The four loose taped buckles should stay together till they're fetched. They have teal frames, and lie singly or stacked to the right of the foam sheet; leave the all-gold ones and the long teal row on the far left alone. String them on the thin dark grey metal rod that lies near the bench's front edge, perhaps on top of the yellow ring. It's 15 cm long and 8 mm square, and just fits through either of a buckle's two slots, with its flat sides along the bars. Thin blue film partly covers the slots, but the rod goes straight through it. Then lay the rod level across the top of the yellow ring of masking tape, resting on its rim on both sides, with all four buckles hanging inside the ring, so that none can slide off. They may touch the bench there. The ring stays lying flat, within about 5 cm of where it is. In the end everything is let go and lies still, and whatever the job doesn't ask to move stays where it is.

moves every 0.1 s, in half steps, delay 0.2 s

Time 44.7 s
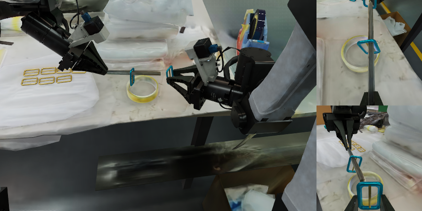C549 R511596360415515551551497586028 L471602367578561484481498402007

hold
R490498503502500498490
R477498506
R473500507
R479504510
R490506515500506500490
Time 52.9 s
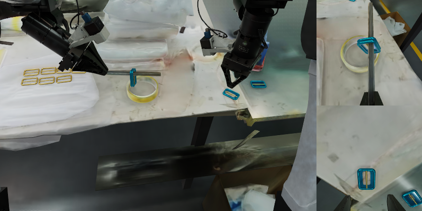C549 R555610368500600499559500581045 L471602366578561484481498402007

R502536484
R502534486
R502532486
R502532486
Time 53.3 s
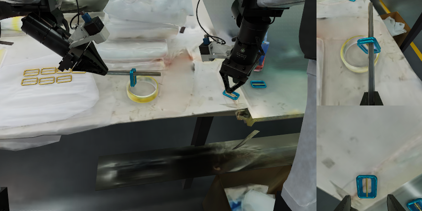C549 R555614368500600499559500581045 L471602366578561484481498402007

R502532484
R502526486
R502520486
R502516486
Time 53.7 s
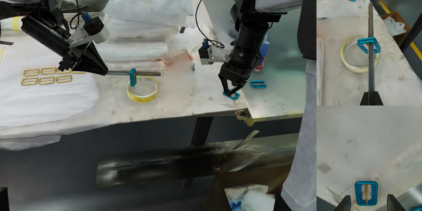C549 R555617368500600499559501581045 L471602366578561484481498402007

R502514486
R502514486
R501508490
R502504496
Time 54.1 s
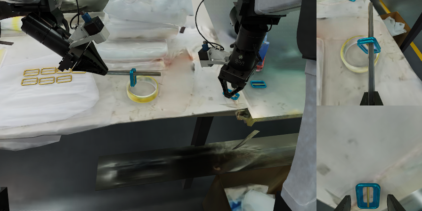C549 R555618367500600498559502581045 L471602366578561484481498402007

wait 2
R500502498
R500506498
R500506498
R500506498
R500506498
R500506498
R500506498
R500506498
R500506498
R500506498
R500506498
R500506498
R500506498
R500506498
R500506498
R500506498500500500460
R500506498500500500460
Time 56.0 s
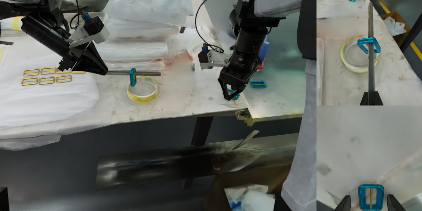C549 R555619367500600498559502581045 L471602366578561484481498402007

R497504492496500502473
R497504490496500502473
R497504492496500502473
R499488490
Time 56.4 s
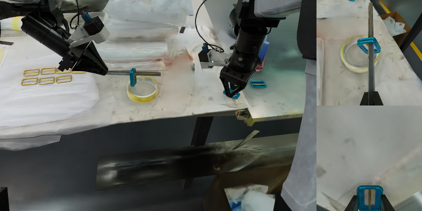C549 R555619368501600499559500581027 L471602366578561484481498402007

R499472490
R492460495508500515490
R489448505523498531490
R475434505537496550490
R467424508547494563490
R445422502551490572490
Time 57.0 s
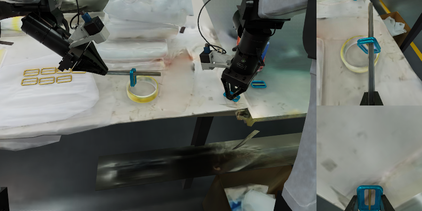C549 R555617365492600503559503580027 L471602366578561484481498402007

R426424496552486576490
R407426490552484578490
R395424485550484578490
R384420479550486580490
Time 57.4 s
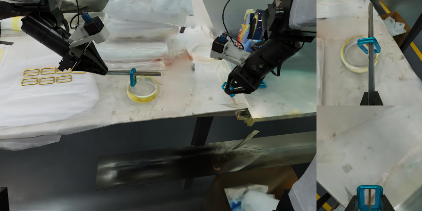C549 R550612365464590526558500581027 L471602366578561484481498402007

R378418475545486581490
R373422466539486583490
R366430459533484584490
R378446455518482578490
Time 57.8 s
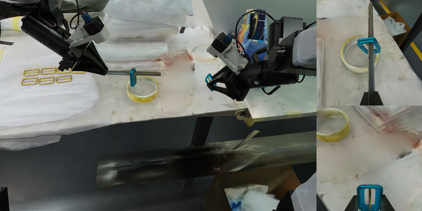C549 R534603365433553552555487583027 L471602366578561484481498402007

R396474455498482570490
R419506465477486548490
R434516477469492529490
R460502494478496516490
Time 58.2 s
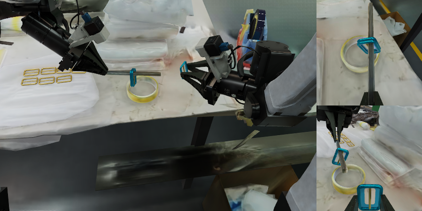C549 R516596361417516553552486584027 L471602366578561484481498402007

R481494504489500509490
R495496508493502505490
R495492508
R495492508
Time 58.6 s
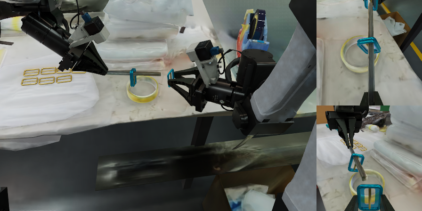C549 R512597359415516550550497587027 L471602366578561484481498402007

R495492508
R495492508
R497492508
R499492508
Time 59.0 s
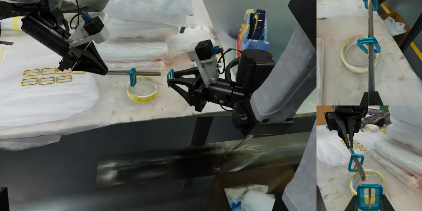C549 R511597359415516550550499586027 L471602366578561484481498402007

R499492508
R499494506
hold
hold
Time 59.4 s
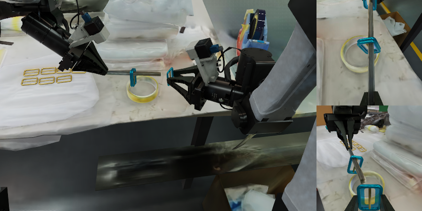C549 R511596360415515550550498586027 L471602366578561484481498402007

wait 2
R488498501504500498490
R476494501506500497490
R471498505
R479500508
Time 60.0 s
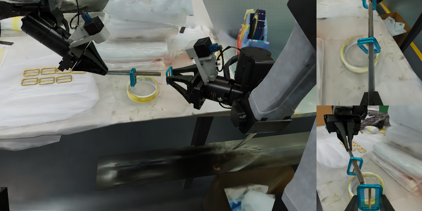C549 R510596360414515550550497587027 L471602366578561484481498402007

R489502513
R493504513
R495504513
R493502511
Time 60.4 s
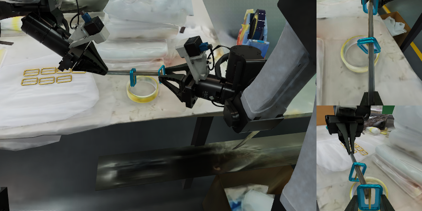C549 R506596361415515550550495586027 L471602367578561484481499402007

R493502507498492500490
R495502508498484500490
R494502503496472502490
R494502499498462502490 L506500497
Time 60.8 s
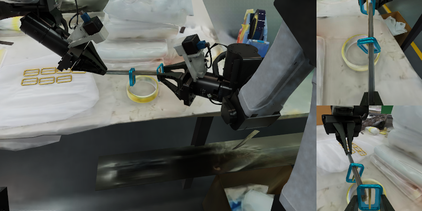C549 R505596363414515548548496588027 L470602367578561485483498402007

R493500493500458502490 L510498497
R491498491502456502490 L510498497
R489496491504464502490 L510498497
R491494493508470503490
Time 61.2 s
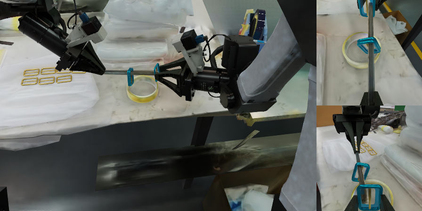C549 R503597363407517532533502594028 L470602367578561485483498402007

R490496495508482503490 L494502501
R489500495506488503490 L494502501
R494502497504494500490 L494502501
L494502501
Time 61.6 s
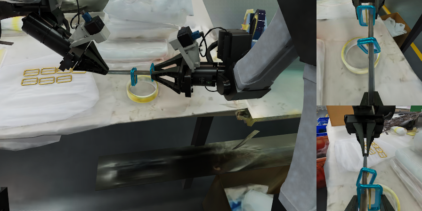C549 R501597363403515520520501598028 L472602367578560484481499402007

L494502501
L494502501
L496502502
L496502500
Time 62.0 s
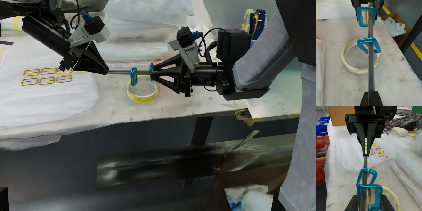C549 R500597363403515519519500598028 L472602367578560484481499402007

L496504500
L498504500
L498502500
hold
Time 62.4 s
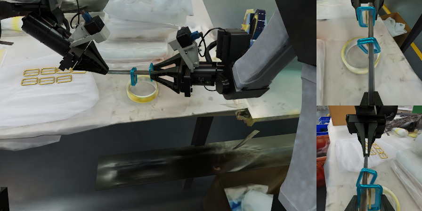C549 R500597363403515519519499598028 L472602367578561484481499402007

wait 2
R492502501
R484504502
R471508505
R461508506
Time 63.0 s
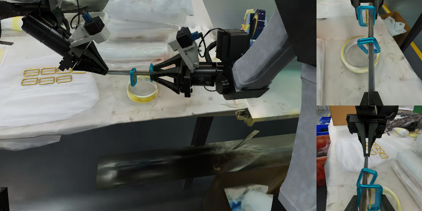C549 R500597363403515518518499598028 L472602367578561484481499402007

R457510509
R457512509496504500490
R467510508496504500490
R477508508494506499490
